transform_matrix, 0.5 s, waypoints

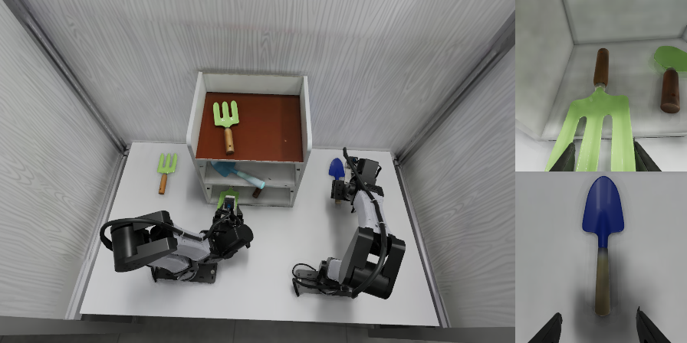R 309 -285 85, 48 0 -87, -1 -100 -1, 64. L 217 112 53, 93 5 -37, 3 -100 -6, 47. Camera -155 0 976, 50 3 -87, 9 -100 2
right matrix: 0.875 -0.009 0.484 0.309 -0.011 -1.000 0.001 -0.285 0.484 -0.006 -0.875 0.085; gripper: 0.064
left matrix: 0.370 0.035 0.928 0.217 -0.043 -0.998 0.054 0.112 0.928 -0.060 -0.368 0.053; gripper: 0.047

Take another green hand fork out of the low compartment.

right matrix: 0.876 -0.015 0.482 0.309 -0.017 -1.000 -0.001 -0.285 0.481 -0.007 -0.876 0.085
left matrix: 0.320 0.063 0.945 0.222 0.007 -0.998 0.064 0.103 0.948 -0.014 -0.319 0.069; gripper: 0.036
